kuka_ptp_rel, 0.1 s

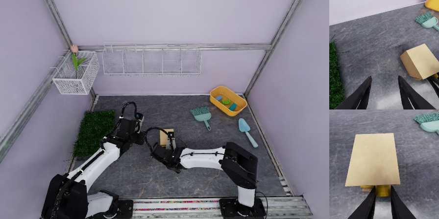R joints 65 111 68 -25 39 57, 276 23 55, 70 -1 -71, -2 -100 -1, 28. L joints -19 72 45 -19 -1 1, 332 183 138, 66 -23 -72, -34 -94 -1, 54. Camera -126 59 878, 64 -1 -77, -1 -100 0

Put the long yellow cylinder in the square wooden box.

R: PTP_REL {A1 -0.02, A2 0.09, A3 0.10, A4 -0.01, A5 0.00, A6 -0.02}
R: GRIP(17.3)
L: GRIP(54.5)
